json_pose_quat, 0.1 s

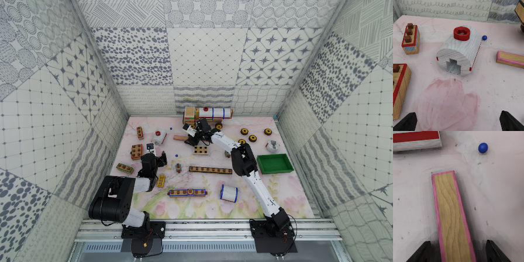R 530 109 17, 29 70 -65, 92 -39 0, 57. L 375 293 77, 90 8 -42, 11 -99 4, 87. Camera -112 59 894, 63 -1 -78, -1 -100 0
{"right": {"position": [0.530, 0.109, 0.017], "rotation": [0.230, -0.757, -0.504, -0.348], "gripper": 0.057}, "left": {"position": [0.375, 0.293, 0.077], "rotation": [0.012, -0.842, -0.056, -0.536], "gripper": 0.087}}

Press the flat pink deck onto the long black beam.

{"right": {"position": [0.532, 0.111, 0.016], "rotation": [0.228, -0.756, -0.500, -0.354], "gripper": 0.056}}
